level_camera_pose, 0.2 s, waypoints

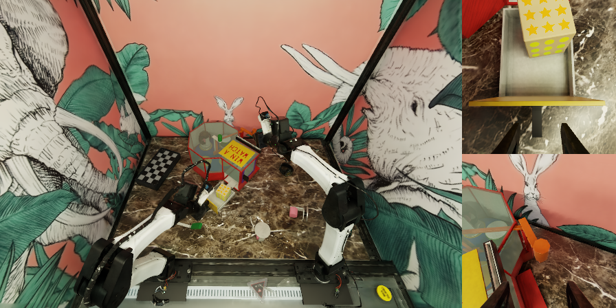R 142 618 642, -34 50 80, 92 0 39, 54. L -114 807 367, 36 83 41, 75 -1 -66, 39. Camera 874, 1 76 65, 100 -1 0
R535655411466550580592500539054 L471702342536583541575499434039

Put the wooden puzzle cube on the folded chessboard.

R535654411466550580592500539055 L471693343533582546580501440046
